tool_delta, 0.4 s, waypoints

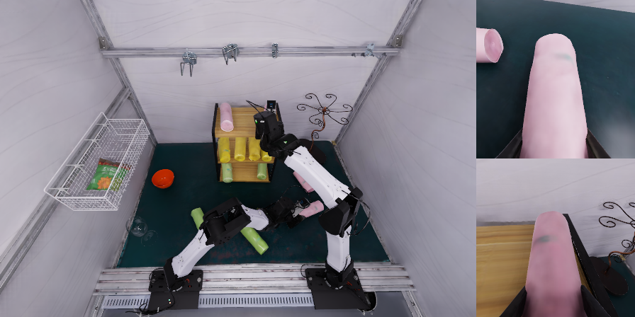R 127 508 629, 16 30 94, 99 -4 -16, 47. L 292 867 400, 82 48 30, 35 -1 -94, 43. Camera 892, -1 76 65, 100 1 0

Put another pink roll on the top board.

R501489520506502503515 L536500472500500500457
